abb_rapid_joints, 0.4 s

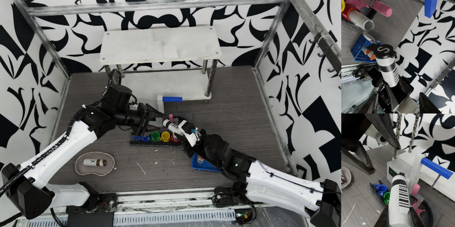R joints 56 42 27 0 14 -2, 200 -70 239, 71 65 -26, 69 -71 11, 29. L joints -39 76 70 -36 35 -91, 227 4 279, 13 -83 -55, 54 -40 74, 55. Camera -144 -34 933, 53 -1 -85, -5 -100 -2
T_ROB_R: MoveAbsJ [56.2,42.4,26.7,0.0,13.8,-2.4], vmax, fine, tool0;
T_ROB_R: g_MoveTo 29.4;
T_ROB_L: MoveAbsJ [-39.0,75.9,69.7,-35.7,34.6,-90.7], vmax, fine, tool0;
T_ROB_L: g_MoveTo 55.0;

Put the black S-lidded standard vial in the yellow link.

T_ROB_R: MoveAbsJ [56.6,41.9,27.0,4.3,15.1,-1.9], vmax, fine, tool0;
T_ROB_R: g_MoveTo 17.7;
T_ROB_L: MoveAbsJ [-39.0,75.9,69.8,-35.7,34.6,-90.7], vmax, fine, tool0;
T_ROB_L: g_MoveTo 56.1;
